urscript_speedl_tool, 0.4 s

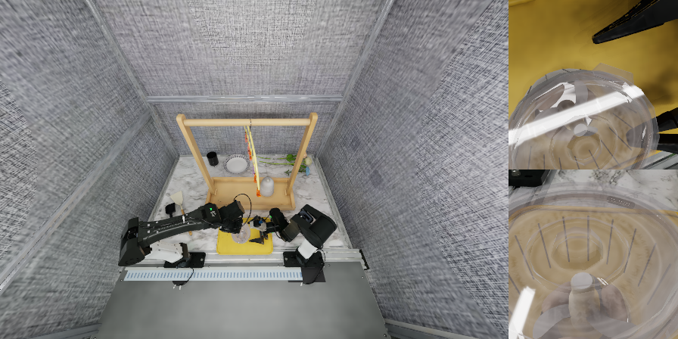R -27 849 253, -94 34 -9, -9 -1 100, 92. L -86 762 244, 33 94 10, 92 -29 -25, 0. Camera 892, 0 77 63, 100 1 0

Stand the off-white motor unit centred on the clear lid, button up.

speedl(in_tool([0.040, -0.011, -0.081, -0.10, 0.01, 0.01]), a=5) # right
rq_move(0) # right
speedl(in_tool([0.013, -0.079, -0.095, -0.34, -0.01, -0.17]), a=5) # left
rq_move(254) # left
